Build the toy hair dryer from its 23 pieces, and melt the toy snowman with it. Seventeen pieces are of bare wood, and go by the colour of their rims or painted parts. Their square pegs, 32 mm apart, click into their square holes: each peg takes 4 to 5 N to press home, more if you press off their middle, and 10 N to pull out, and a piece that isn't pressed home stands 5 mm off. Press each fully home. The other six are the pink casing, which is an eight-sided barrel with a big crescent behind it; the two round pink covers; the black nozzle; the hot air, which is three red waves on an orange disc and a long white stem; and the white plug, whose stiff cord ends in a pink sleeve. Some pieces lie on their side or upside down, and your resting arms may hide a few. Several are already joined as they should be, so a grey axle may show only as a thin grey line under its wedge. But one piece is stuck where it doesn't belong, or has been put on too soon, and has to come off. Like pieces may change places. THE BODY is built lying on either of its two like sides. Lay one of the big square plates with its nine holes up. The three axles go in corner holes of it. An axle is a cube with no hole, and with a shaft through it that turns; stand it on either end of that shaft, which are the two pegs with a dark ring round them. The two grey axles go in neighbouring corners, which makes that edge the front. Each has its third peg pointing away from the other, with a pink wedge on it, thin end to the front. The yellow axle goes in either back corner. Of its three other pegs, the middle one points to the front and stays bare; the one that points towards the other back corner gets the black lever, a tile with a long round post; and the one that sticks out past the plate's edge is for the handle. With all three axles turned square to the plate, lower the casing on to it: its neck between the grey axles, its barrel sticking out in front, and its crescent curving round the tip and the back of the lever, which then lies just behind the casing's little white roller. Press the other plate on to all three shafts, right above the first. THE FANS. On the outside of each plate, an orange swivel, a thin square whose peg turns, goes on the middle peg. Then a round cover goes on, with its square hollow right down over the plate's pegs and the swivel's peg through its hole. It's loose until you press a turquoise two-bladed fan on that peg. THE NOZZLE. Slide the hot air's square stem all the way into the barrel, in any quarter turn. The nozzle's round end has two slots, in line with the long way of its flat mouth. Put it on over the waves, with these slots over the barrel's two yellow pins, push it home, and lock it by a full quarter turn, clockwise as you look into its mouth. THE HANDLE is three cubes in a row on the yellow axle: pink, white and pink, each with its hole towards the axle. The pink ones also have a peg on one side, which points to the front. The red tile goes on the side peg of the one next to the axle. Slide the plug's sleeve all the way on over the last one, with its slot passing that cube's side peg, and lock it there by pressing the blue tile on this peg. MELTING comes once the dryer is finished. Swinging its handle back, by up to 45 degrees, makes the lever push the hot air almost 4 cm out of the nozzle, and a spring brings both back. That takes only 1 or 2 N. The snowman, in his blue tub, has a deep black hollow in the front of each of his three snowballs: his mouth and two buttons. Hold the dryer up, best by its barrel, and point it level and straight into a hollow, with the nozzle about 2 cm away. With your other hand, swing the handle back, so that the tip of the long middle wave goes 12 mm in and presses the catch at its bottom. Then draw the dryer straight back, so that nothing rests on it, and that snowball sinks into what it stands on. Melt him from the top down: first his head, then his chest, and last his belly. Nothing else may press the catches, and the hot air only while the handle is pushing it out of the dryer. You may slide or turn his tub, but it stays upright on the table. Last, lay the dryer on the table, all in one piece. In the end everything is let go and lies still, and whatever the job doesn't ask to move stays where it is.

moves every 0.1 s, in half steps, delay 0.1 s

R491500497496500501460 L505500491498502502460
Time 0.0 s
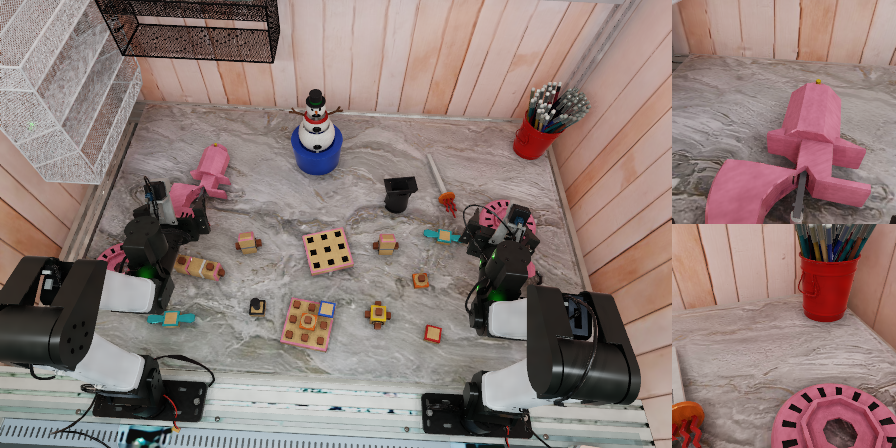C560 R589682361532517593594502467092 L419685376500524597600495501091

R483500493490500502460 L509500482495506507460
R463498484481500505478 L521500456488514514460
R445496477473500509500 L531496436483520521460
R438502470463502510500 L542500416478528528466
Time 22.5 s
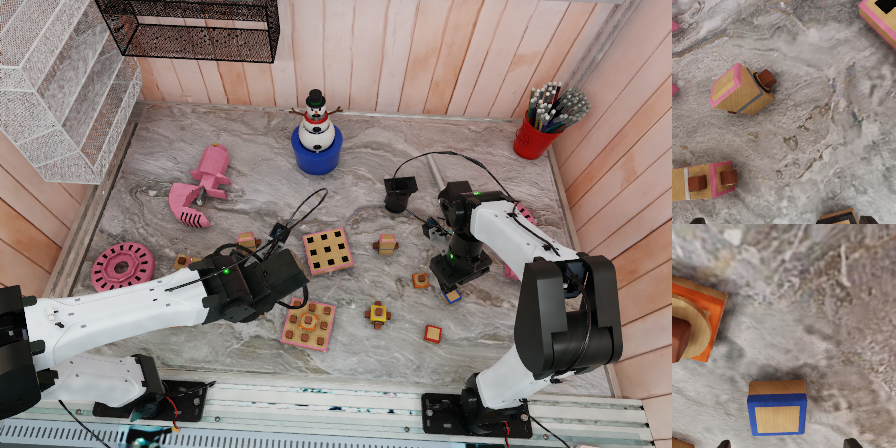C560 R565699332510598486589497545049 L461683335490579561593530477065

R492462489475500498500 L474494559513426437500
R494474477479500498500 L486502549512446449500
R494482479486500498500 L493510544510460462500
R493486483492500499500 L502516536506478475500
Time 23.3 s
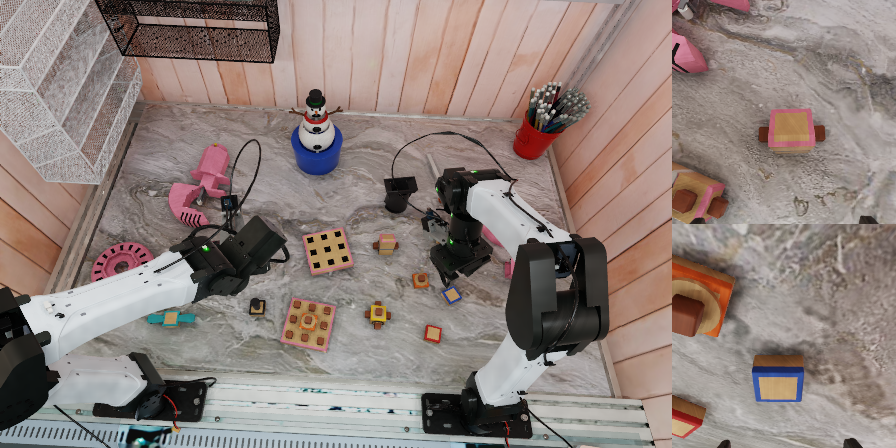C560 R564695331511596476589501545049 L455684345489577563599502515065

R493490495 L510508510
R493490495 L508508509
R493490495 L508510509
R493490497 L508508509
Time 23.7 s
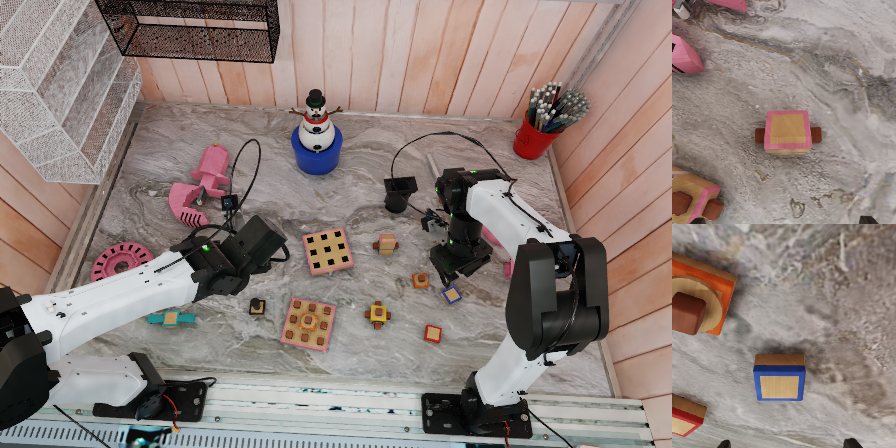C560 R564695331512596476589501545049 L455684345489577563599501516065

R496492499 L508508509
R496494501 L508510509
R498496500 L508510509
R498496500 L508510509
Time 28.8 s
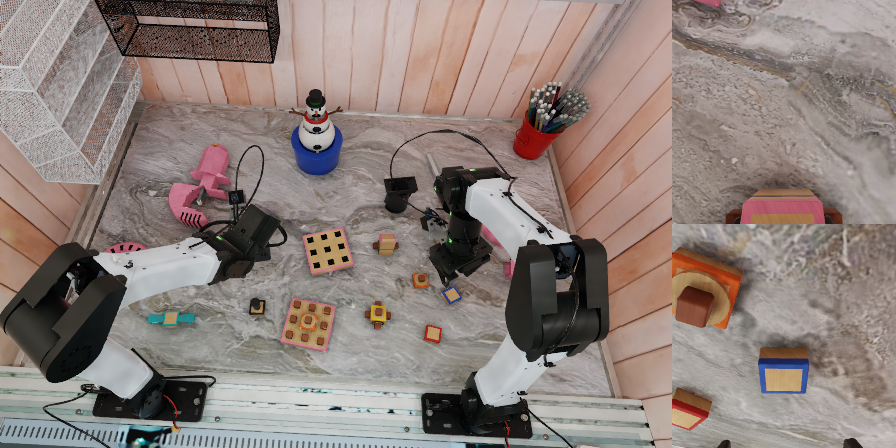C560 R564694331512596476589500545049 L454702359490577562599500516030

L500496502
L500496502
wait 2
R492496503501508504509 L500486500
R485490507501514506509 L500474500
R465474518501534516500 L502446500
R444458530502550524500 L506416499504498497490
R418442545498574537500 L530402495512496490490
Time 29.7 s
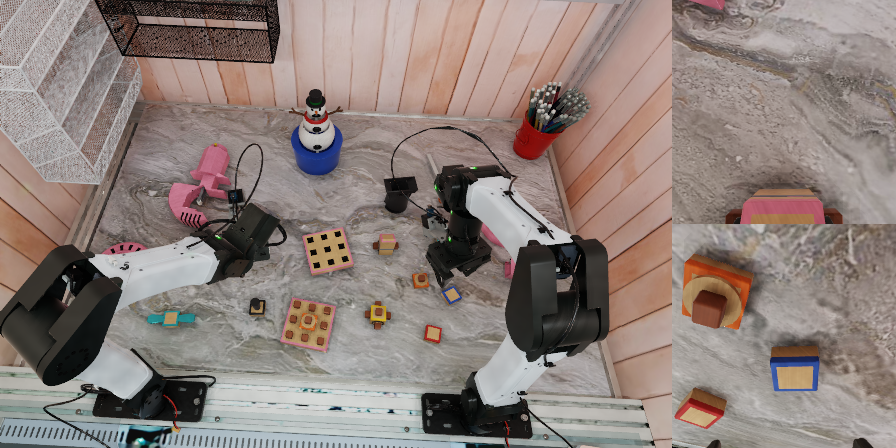C560 R560691333504597477594504534057 L454697359490577562599500516030

R402438545490590546500 L548406484518494485490
R392434543477600553500 L577418466526490475490
R386430542467604556500 L601420460535484468490
R384424544455602558500 L619408461547476457490
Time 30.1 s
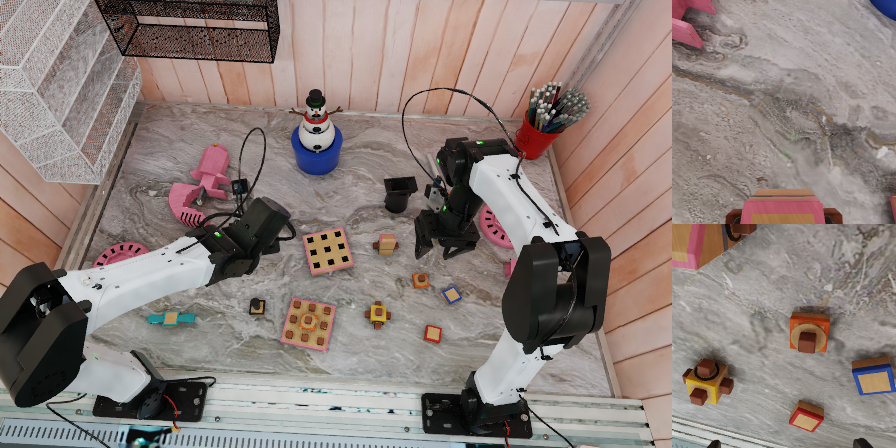C560 R546680340473594480596526493057 L466685355498571571598488514030

R383422549447600560500 L626394466554470448490
R383420551438594562500 L614396476554468448490
R383420551432588563500 L599410483550468451490
R395424549433574558500 L564432493540472463490
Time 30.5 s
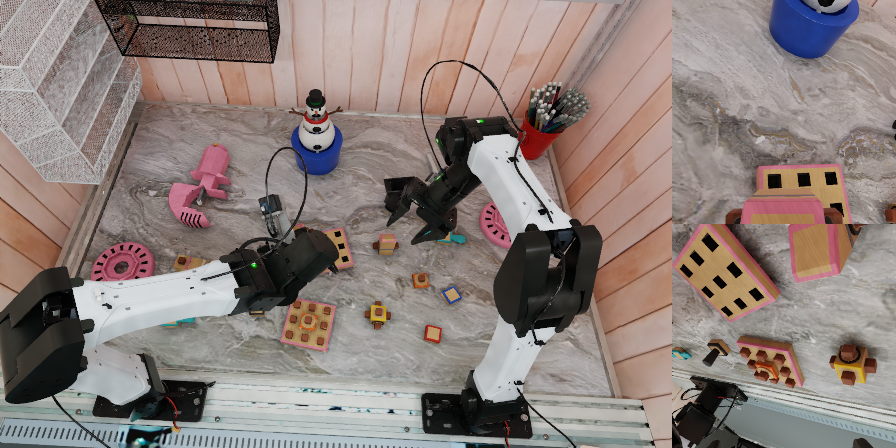C560 R532670347443580480576541449057 L486674348508555583593466514030

R406430545436562554500 L540446499532476472490
R421450536451544543500 L517458505521480482490
R430470528463532533500 L509468505514486487490
R445490524477520522500 L505478503509490492490
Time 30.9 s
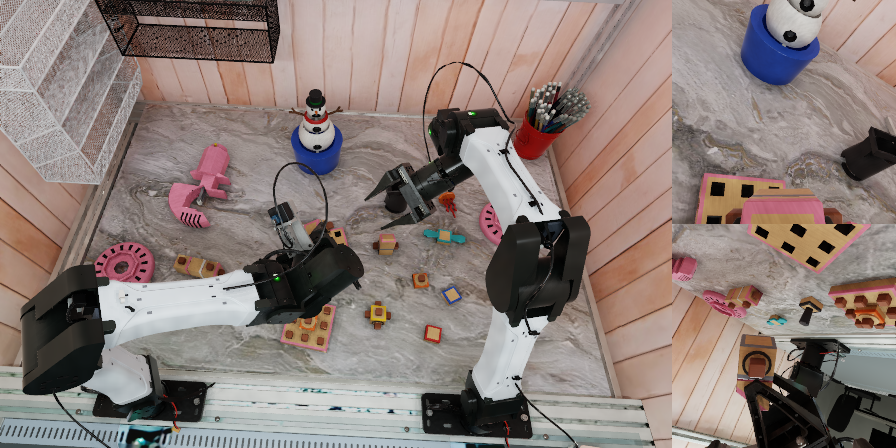C560 R518661351420558481545535418057 L492667348505542591586452517031

R457504520488512514500 L504486499507494495490
R474508517494506511500 L506488499506496497490
R485504517499504508500 L506488499506496497490
R491500516501502508500 L506490499
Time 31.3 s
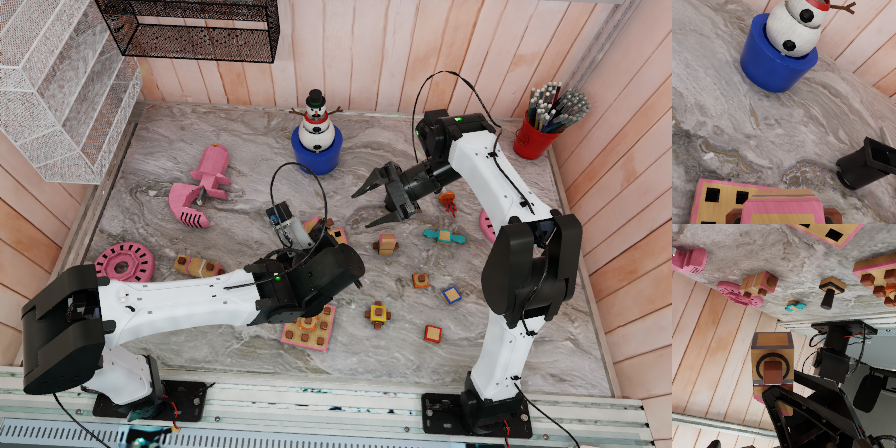C560 R514661352418554481541532414057 L492667348505541591585451518031

R495500515501502508500 L506490499
R494502513503502506500 L506490499
R494502513503500506500 L506490499
R494502511503500506500 L506490497
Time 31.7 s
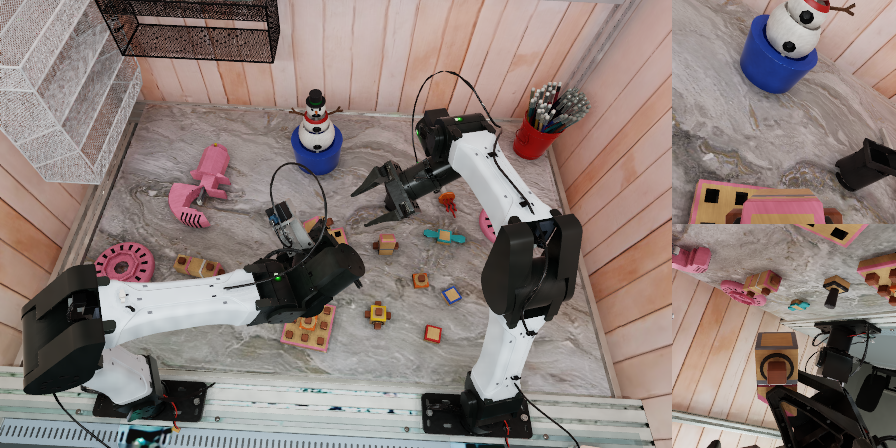C560 R513661352417553482540532414057 L492667348504541591585450518031

R496500511503500506500 L506492499
R496500511503500506500 L504492499
R496500511503500506500 L504492499
R496500511503500506500 L504492499
R496500511503500506500 L504492499
R496500511 L504492499
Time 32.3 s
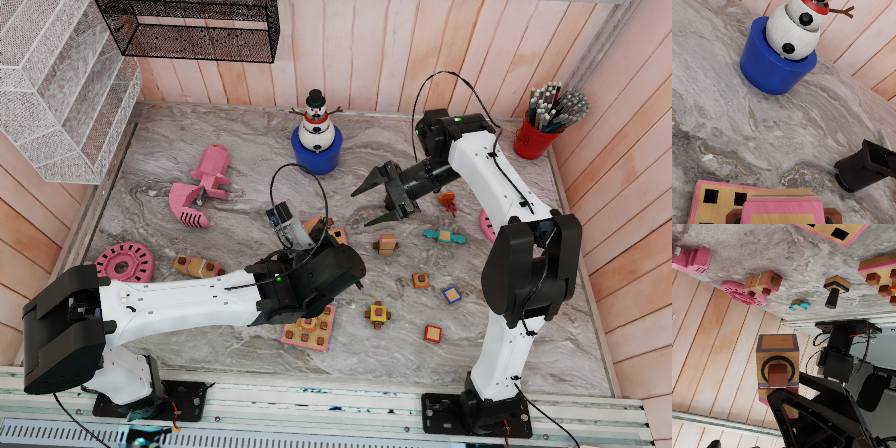C560 R513661352417553482540532414057 L492666348504540592585450518031

R495502509 L504494499
R497504509
R499504506
R499504506
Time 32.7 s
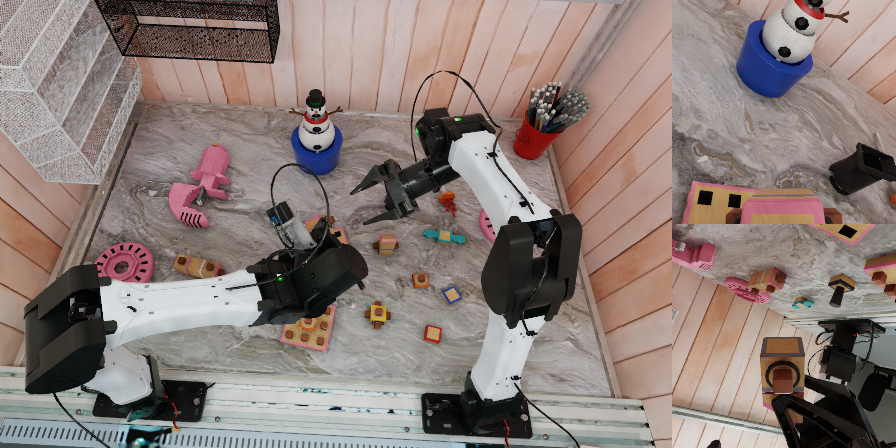C560 R513661353416552482539534414057 L493665348504539592584449518031

R499504506
R499506506
R499506506
R499506506
R499506506
R499506504
R499506506
R484514501
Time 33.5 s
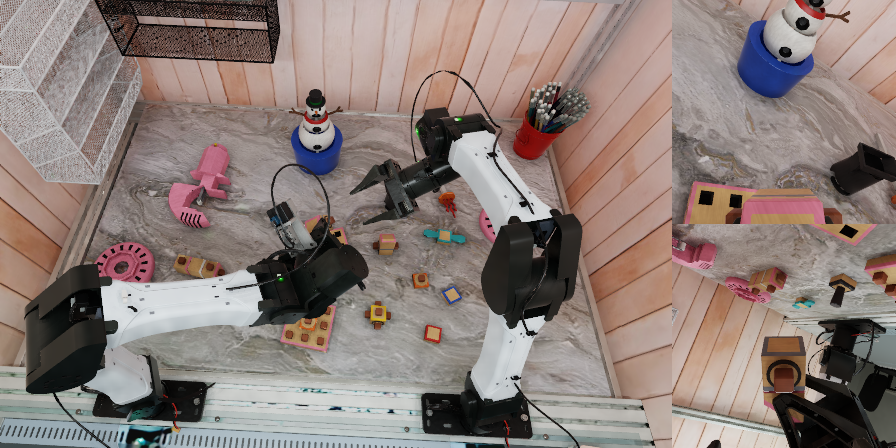C560 R513661353416552483539534414057 L493665348504539592584449518031

R467522498
R454530494
R450524492
R451516496507500503500
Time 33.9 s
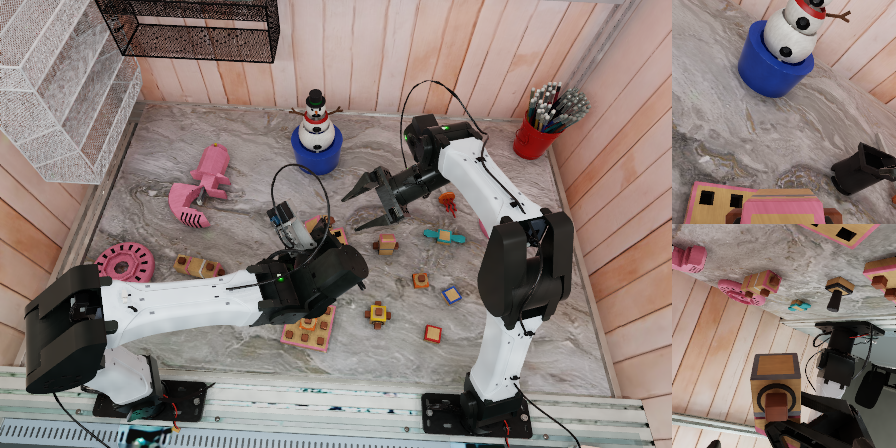C560 R508666351417552480540531414057 L493665348504539592584450518031

R453510500509502503500
R468498503511502502500
R483488507509502503500
R496484511509504503500
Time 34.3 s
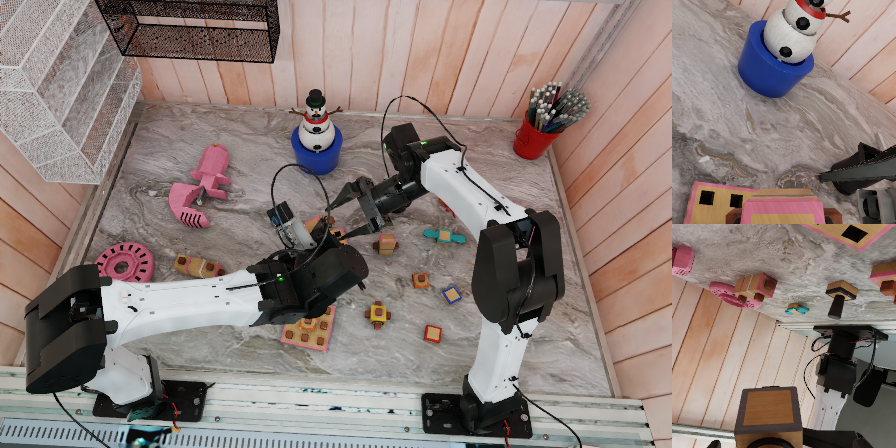C560 R501670349417552479541531414057 L493665348504539592584450518031

R501484508508504501500
R501484506506502501500
R503486504506502501500
R502486502506502501500
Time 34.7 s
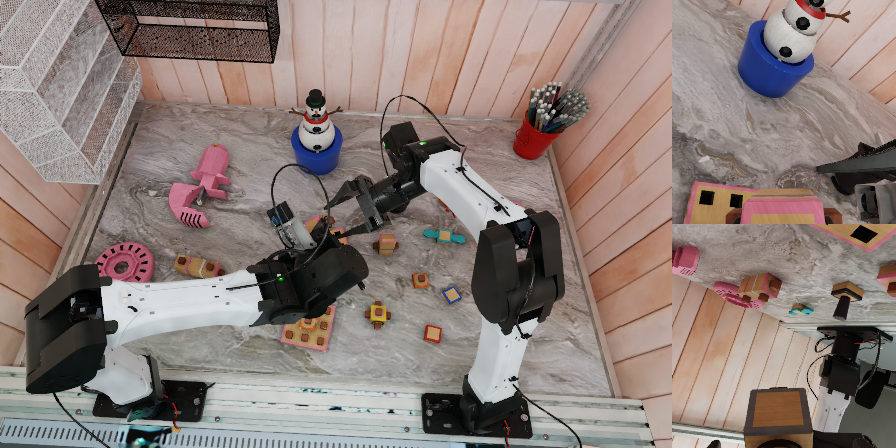C560 R501670350417551480540532414057 L493665348504539592584450518031

R502486502506502501500
R502486502506502501500
R502486502506500501500
R502486502506500501500
R502486502
R502486502
R502486502506502501500
R502486502506502501500
R504480501508502501500
R504472501511502502500
R504474501511502502500
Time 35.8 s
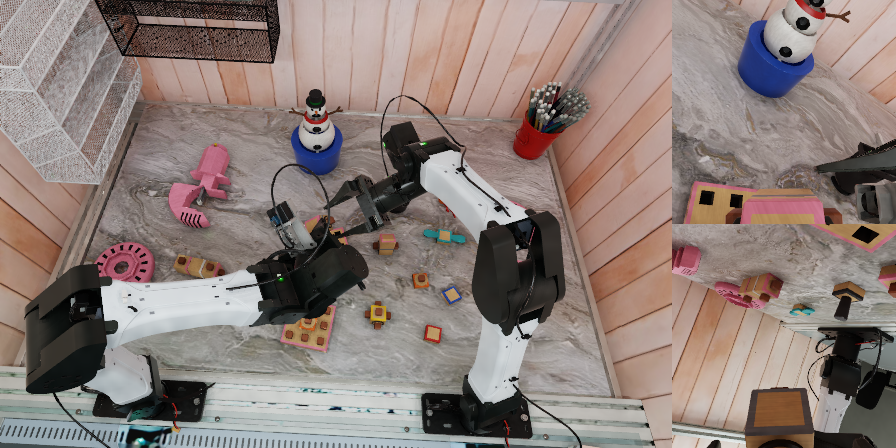C560 R501669350416551480540532414057 L493665348504539592584450518031

R505478503511502502500
R505492503504502499500
R505502503500502500500
R505502503
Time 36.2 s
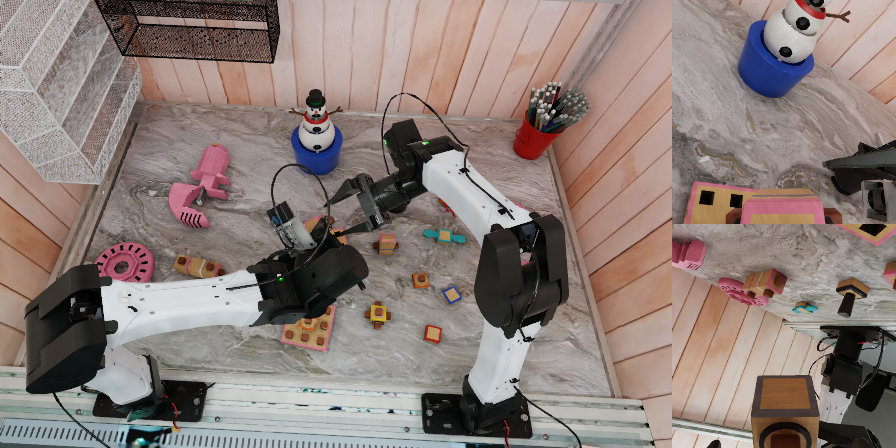C560 R501668350416551481540534415057 L493665348504539592584450518031

R505502503
R503502504
R503502504
R503502504
R503502504
R503502504
R503502504
hold
R489508498
R477516494
R466520492
R458516493
R467506500
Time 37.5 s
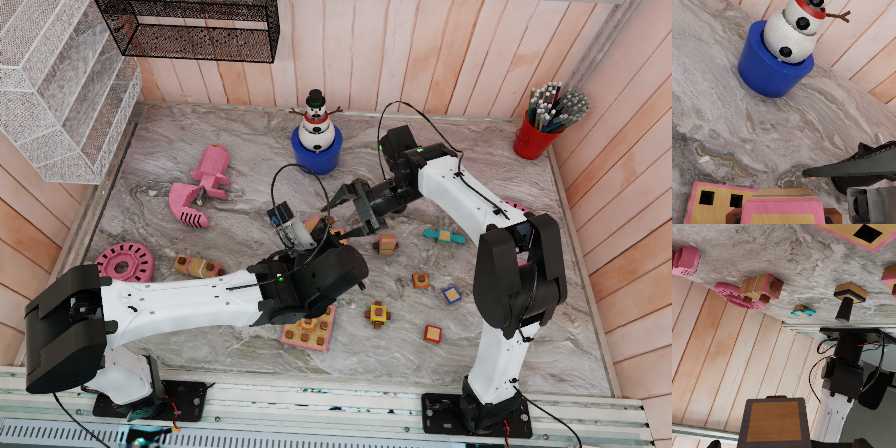C560 R498671349416551480539532414057 L493665348504539592584450518031

R483498505506500499500
R495494509508500499500
R499494506506500499500
R499494506506500499500
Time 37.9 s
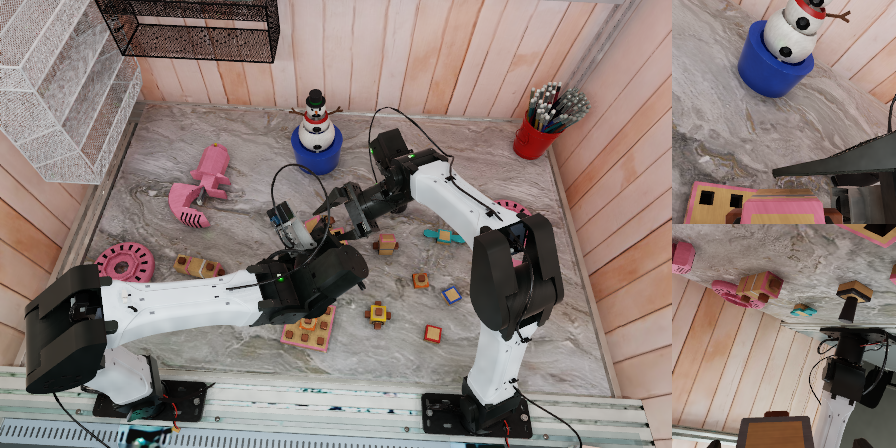C560 R495672348416550480540532414057 L493665348504539592584450518031

R499494506506500499500
R499494506506500499500
R499494506506500499500
R499496506506500499500
R499496506506500499500
R499494506
R499494504
R499494504
R499496504
R499494504
R499496504504500499461
R499494504504500499461
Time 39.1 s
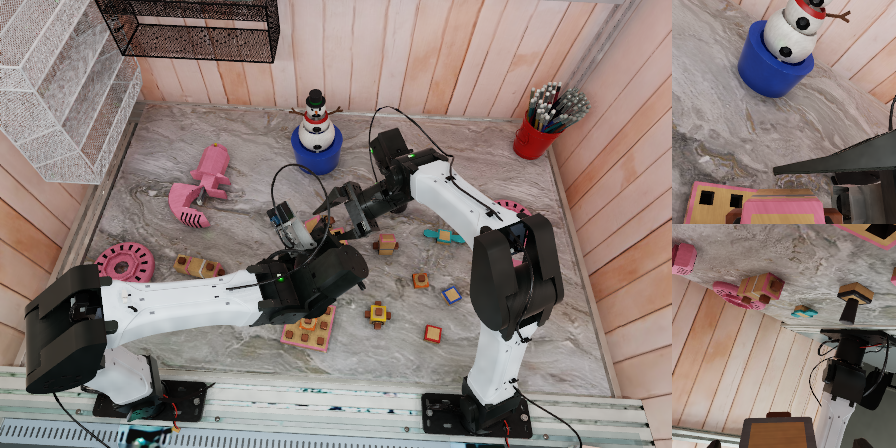C560 R495672349416551481540532414048 L493665348504539592584450518031

R499494504504500499479
R500496500502500498489
R500496498502500498489
R500496498502500498489
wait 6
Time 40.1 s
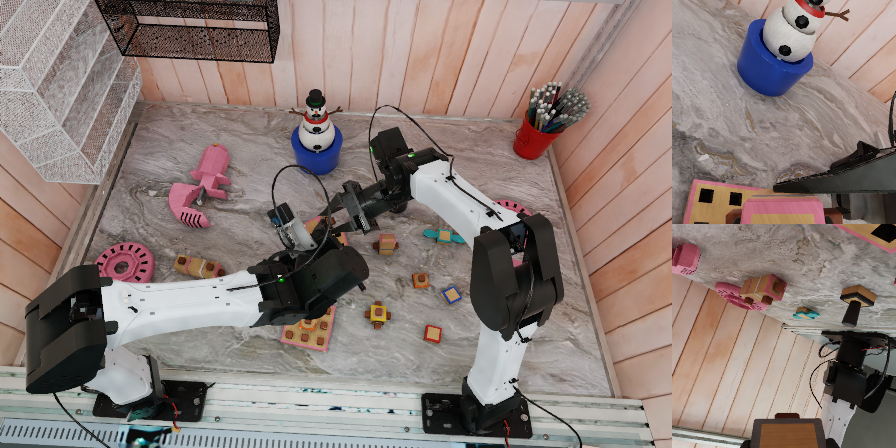C560 R495672349416551481540534415030 L493666348504539592584449518031

hold
hold
hold
hold
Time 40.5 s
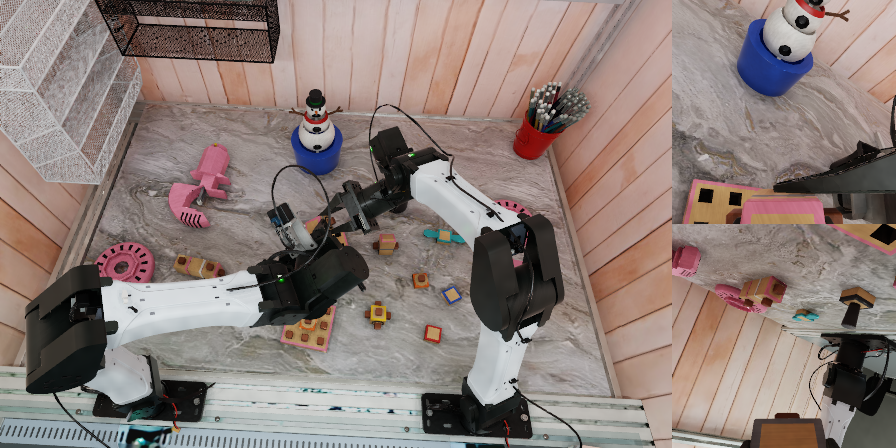C560 R495672349417552482540534415030 L493666348504539592584449518031

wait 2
L498500502
L498500502500500500514
L500500500500500500513
L500502500500500500510
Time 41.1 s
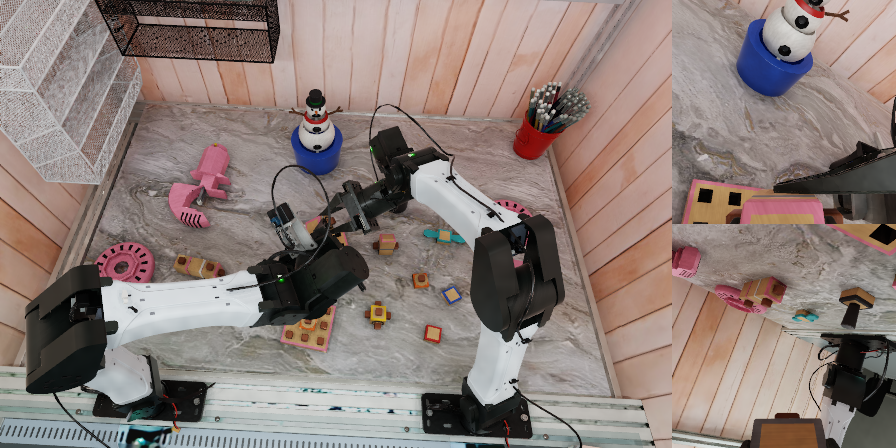C560 R495672349417552482540534415031 L493665348504539592584449518038

hold
R501498504
R501498504
R501498504 L499500492
R501498504 L497496484
R501498504 L497488468
R501498504 L494480454
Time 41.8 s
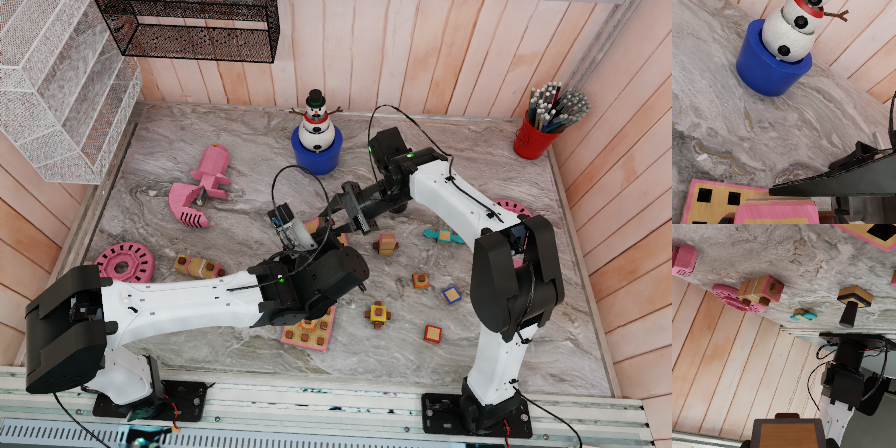C560 R495672349417553481540533415031 L493665347504539592584449518043

L486472444498500498500
L473468440
R498502500502498500490 L446474446494504491500
R498504500504494497490 L425480454489508484500
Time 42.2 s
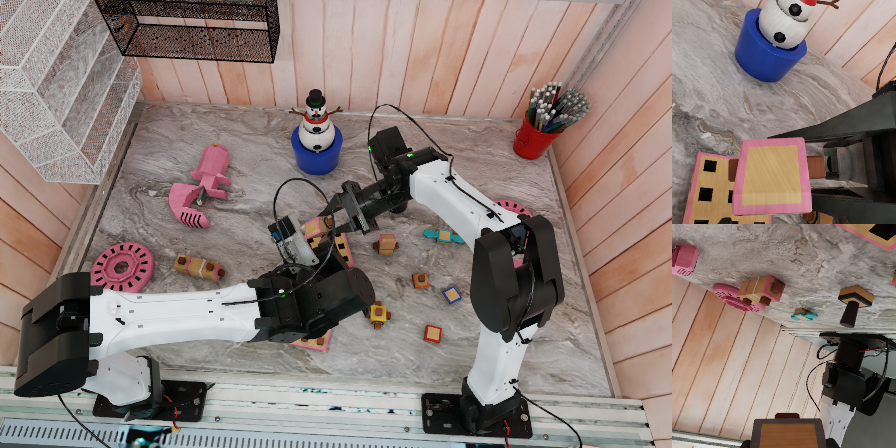C560 R495672349417552481540534415031 L494663338507540591584448516043

R498510498512484490490 L394496453482518477500
R499520496519472480490 L386508449474526470500
R500544488528456465490 L385518445470534467500
R501568480534442451490 L391518446468538467500
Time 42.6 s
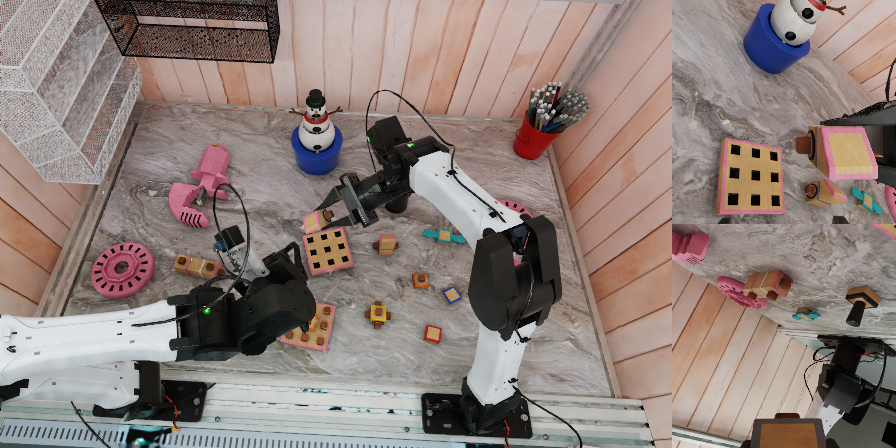C560 R494667351419556482546542422030 L477658330521543588576436513043

R507582470540432440490 L410528449469540475500
R515584467543426434490 L428538449470540481500
R523584470547424429490 L460560466471542487500
R528584473549422429490 L482578479470544491500
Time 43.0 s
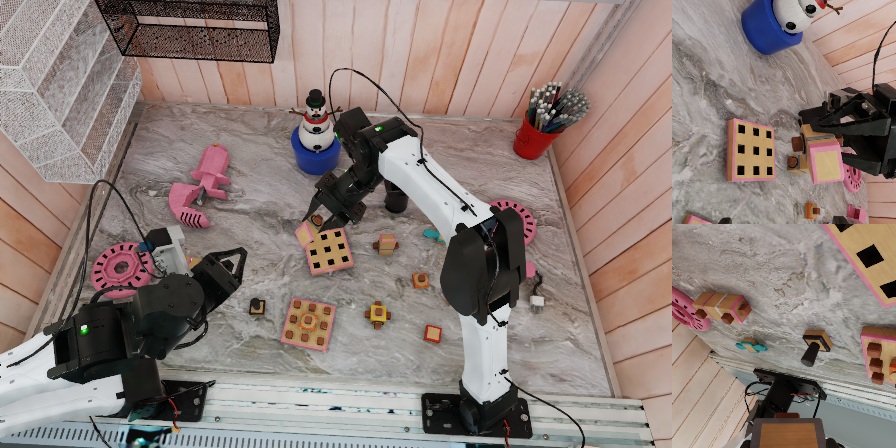C560 R490672349441577477576544452030 L459655326541543580560421511043

R531584478548424427490 L503584491472546489500
R532582486550424426490 L519576493476550480500
R534574494545432433490 L532562497481554471500
R533566500542440438490 L536548498484556466500
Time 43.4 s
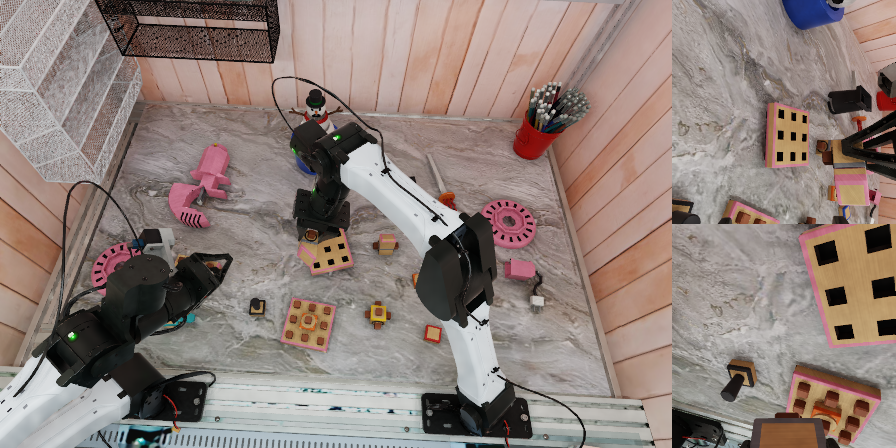C560 R489678345473595485596527495031 L452669329548553570558421519043

R534564508532456450490 L539538501488556464500
R532568511523468457490 L537536504491554461500
R530570511511480468490 L533534504493552461500
R524564510506488477490 L528526507497550460500
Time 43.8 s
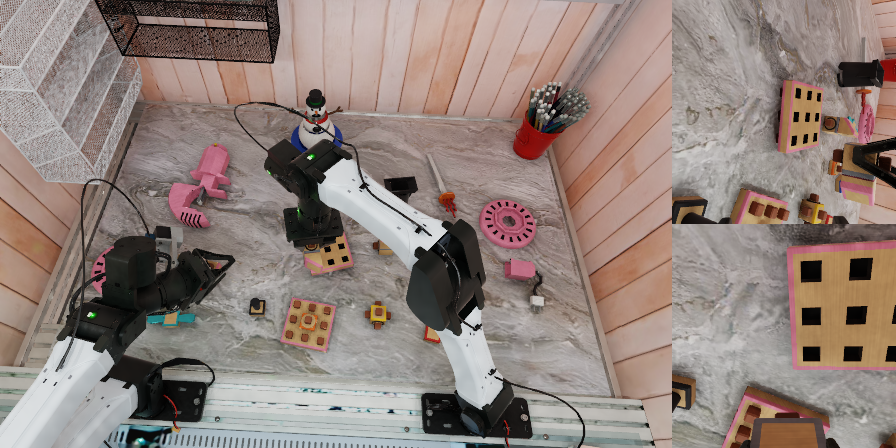C560 R490682344492600497598508518031 L451680333564554555550417523043

R517554507503492483490 L525510506504544465500
R517548503499494484490 L524498500509536470500
R514538502500494486490 L523484492514528477500
R514534502500494486490 L518478489515520483500
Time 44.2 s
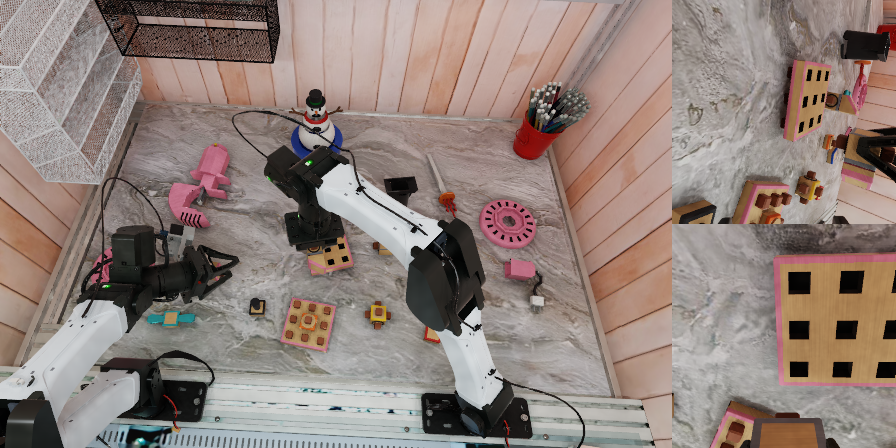C560 R491686345495600500598505521031 L452687336577549541543413524043

R514534500500496486490 L514484487510514488500
R516534499498496486490 L510490486506510489500
R516534499498496486490 L508494486505510491500
R516534497497496484490 L508496486503508491500
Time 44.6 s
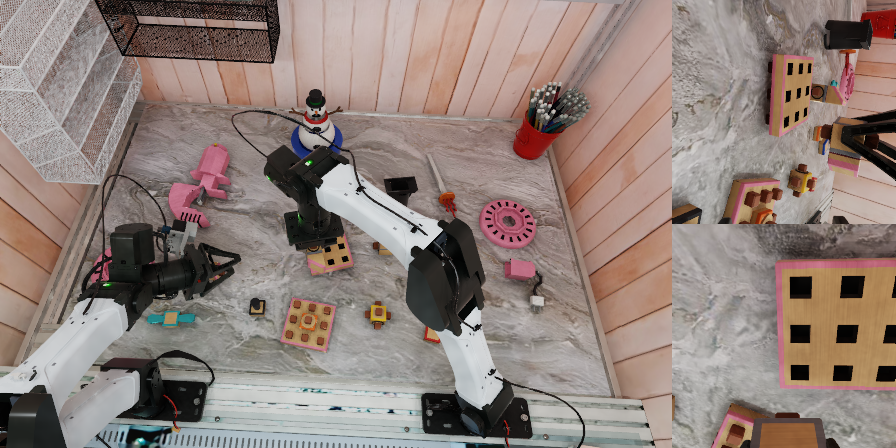C560 R491686345494600500598505521031 L453685336580544540541410518043

R516534497497496484490 L508496486503508491500
R516536497497496484490 L506496487501508492500
R516534497498496486490 L506496487501508492500
R516534497498496486490 L506498487501506492500
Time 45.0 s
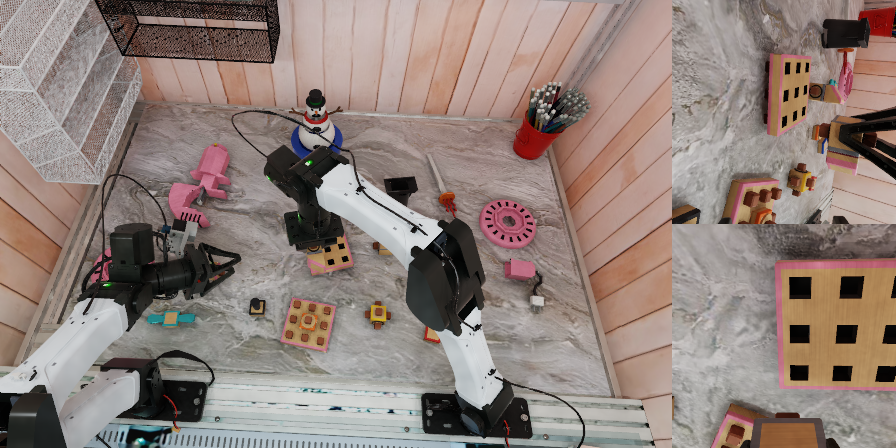C560 R491686345495600500598505521031 L453684336580544540541410517043

R516534497498496486490 L508498486501506492500
R516534497498496486490 L508498486501506492500
R516534497497496484490 L508498486499506492500
R518534497497496484490 L505498485499506492500
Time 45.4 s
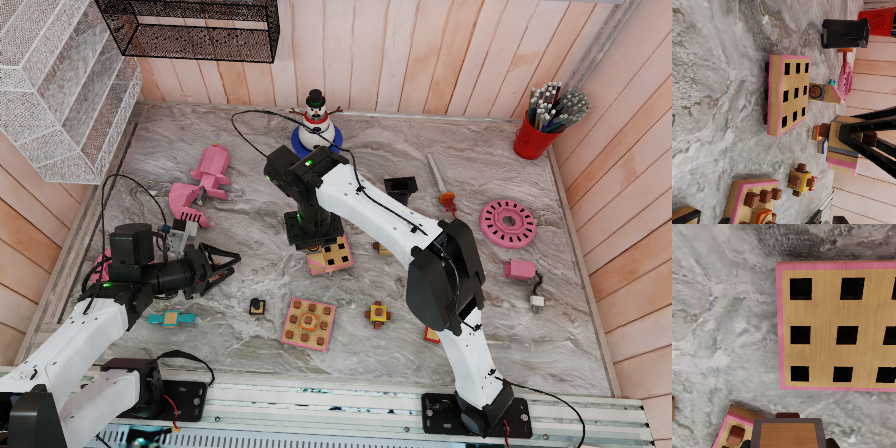C560 R490686345494600501598505521031 L453684336581544540541410517043

R514556500500496488490 L507498484499506492500
R511576502502496489490 L507498484499506492500
R511572502502496489490 L507498484499506492500
R507544505505496493490 L507498484499506492500
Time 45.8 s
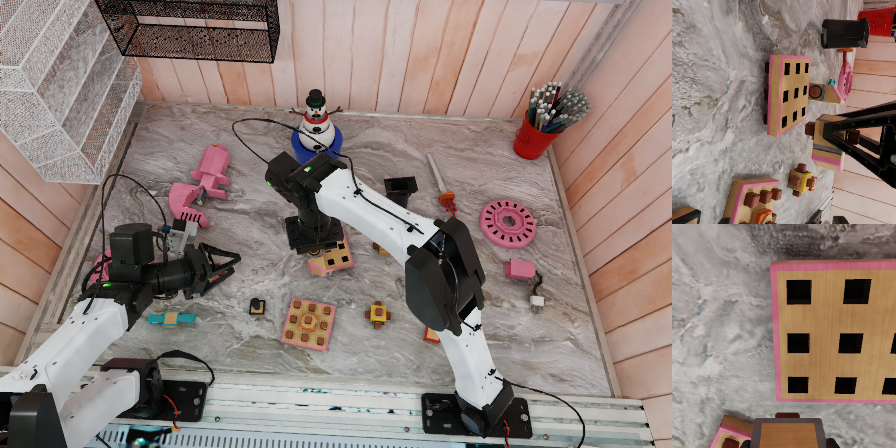C560 R491692344496600499598504521031 L453684336581544540541410517043

R504524510507496493490 L507498484499506492500
R509522505505496491490 L506496487499506494500
R514520500502496489490 L505494493501504494500
R514520498500496490490 L502496498
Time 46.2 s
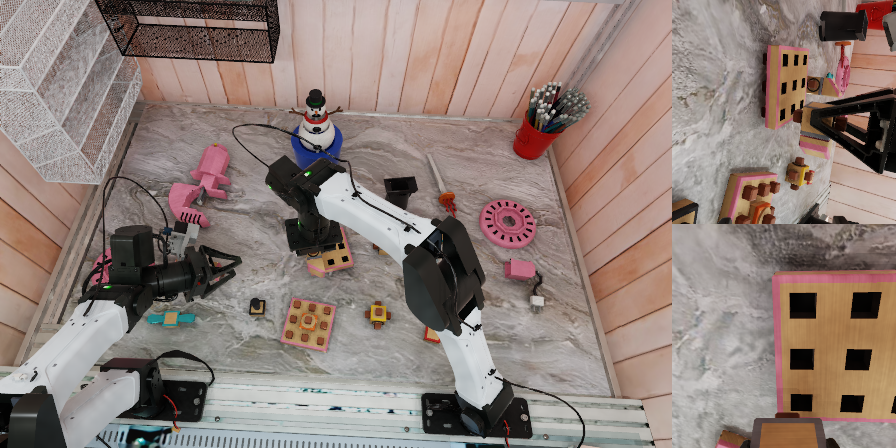C560 R490693346494600502598505522031 L454684335582542538539409516043

R515520495500496488490
R515520495500496488490
R515520495500496488490
R515520495500496488490
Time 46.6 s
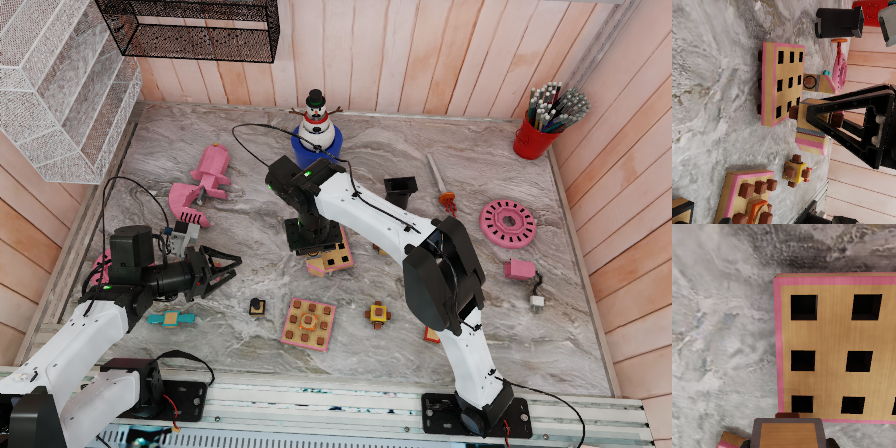C560 R490693346494600502597506522031 L454684335583541538538409516043

R515520495500496488490
R515520495500496490490
R511518496499498492490
R508514497
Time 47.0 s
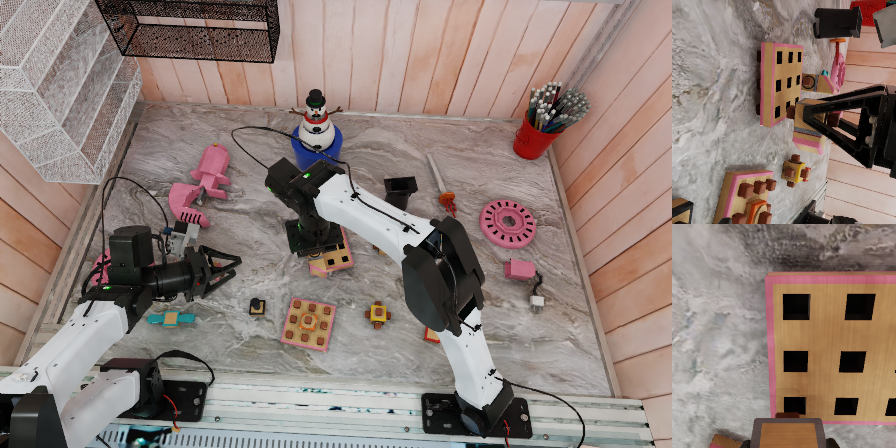C560 R492694345497600502597502523031 L454684335583541538538409515043

R504508499
R502508500
R502508500
R502508500
R502508500
R502508500
R502508500
R502508500
R502508500
R502508500
R504514497497500496490
R503520495495500495490
R505528495493500493490
R505536495493500493490
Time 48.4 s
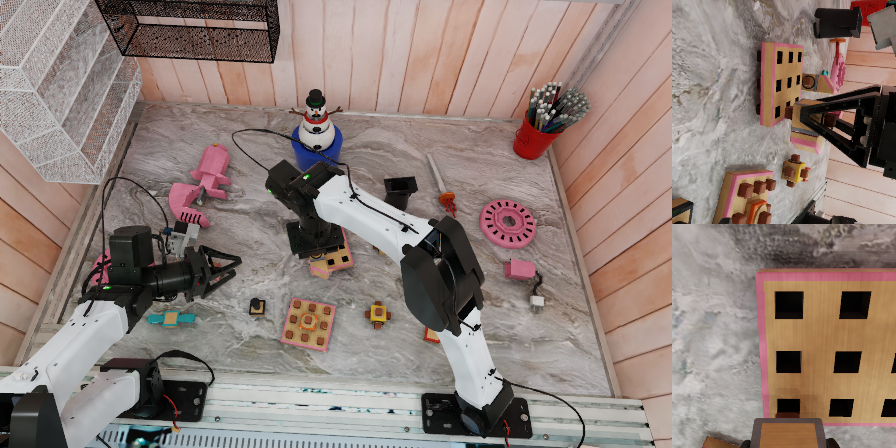C560 R492696346499600502597501523031 L454684335583541538538409516043

R503536495493500493490
R503536495493500493490
R503526495495500495490
R503518495495500497490
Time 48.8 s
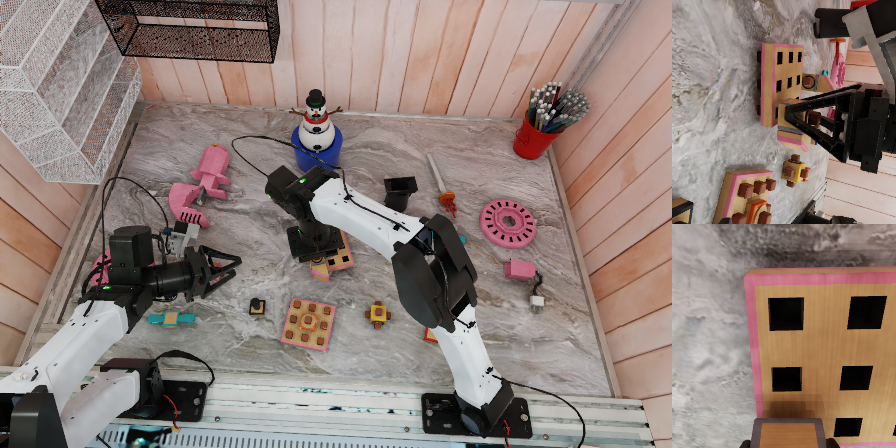C560 R492699345501600499597499523031 L454684335583541538538409516043

R502510498
R500502498498500500490
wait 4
R502510498
R506516499500500502490
R511534494497500496490
R516546487493502493490
R520554484490502490490
